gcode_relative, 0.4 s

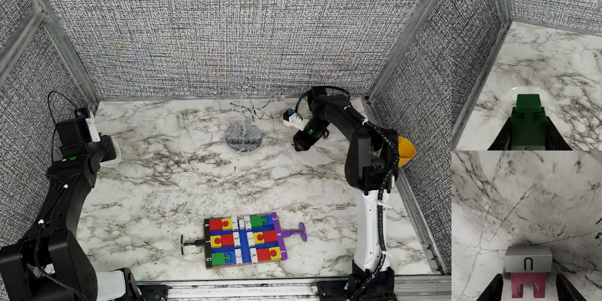R 495 -245 18, 12 12 -99, 69 -72 -1, 54. L 391 408 182, 74 19 -65, 25 -97 0, 30. Camera -92 49 844, 57 -1 -82, -2 -100 0

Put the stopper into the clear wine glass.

T1 G91 G1 X0.3 Y0.4 Z-0.5 A0.0 B0.1 C-0.4 S14.1
T2 G91 G1 X0.0 Y0.0 Z0.0 A0.0 B0.0 C0.0 S46.1
